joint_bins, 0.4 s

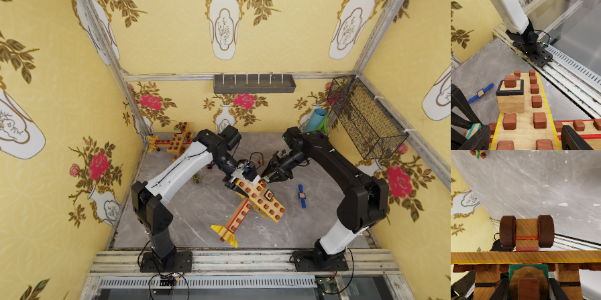R joints 17 96 89 -80 -46 37, 261 -99 232, -18 70 -69, -38 -70 -60, 30. L joints -41 101 106 -81 52 91, 179 -25 304, -41 -69 -59, -73 64 -25, 62. Camera -141 58 882, 65 1 -76, 0 -100 -2

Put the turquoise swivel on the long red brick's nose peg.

129 127 125 130 128 130 0 128 128 128 128 128 128 62
